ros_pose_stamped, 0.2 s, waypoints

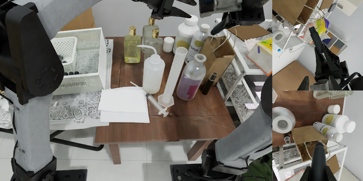R 341 -287 300, 48 3 -87, 87 0 48, 22. L 349 -173 332, -4 -93 -35, 55 -32 77, 31. Camera -98 -1 554, 62 -5 -78, -5 -100 2
right_pose: {position: {x: 0.3414, y: -0.2872, z: 0.2997}, orientation: {x: 0.683, y: 0.687, z: 0.188, w: 0.166}}
right_gripper: {position: 0.0223}
left_pose: {position: {x: 0.3494, y: -0.1726, z: 0.3324}, orientation: {x: 0.791, y: 0.225, z: -0.180, w: 0.539}}
left_gripper: {position: 0.0310}

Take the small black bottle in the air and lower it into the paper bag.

right_pose: {position: {x: 0.3611, y: -0.3193, z: 0.2868}, orientation: {x: 0.688, y: 0.696, z: 0.137, w: 0.153}}
right_gripper: {position: 0.0112}
left_pose: {position: {x: 0.3549, y: -0.1638, z: 0.3192}, orientation: {x: 0.806, y: 0.207, z: -0.111, w: 0.543}}
left_gripper: {position: 0.0284}
